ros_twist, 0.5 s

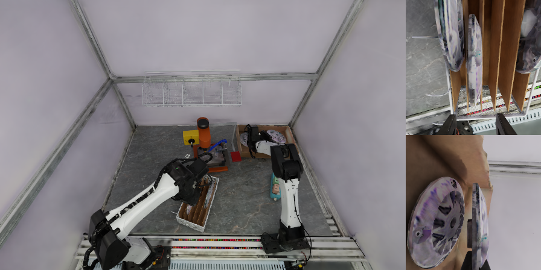R 544 -425 76, 42 -86 -30, 14 -27 95, 6. L 173 104 169, 5 -3 -100, -44 -90 0, 37. Camera -93 58 882, 66 -5 -75, -10 -99 -2

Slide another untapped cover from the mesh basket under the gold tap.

right_twist: {linear: {x: -0.001, y: 0.001, z: 0.001}, angular: {x: 0.00, y: -0.01, z: 0.00}}
right_gripper: {position: 0.000}
left_twist: {linear: {x: 0.001, y: 0.001, z: -0.001}, angular: {x: 0.01, y: 0.00, z: 0.00}}
left_gripper: {position: 0.037}
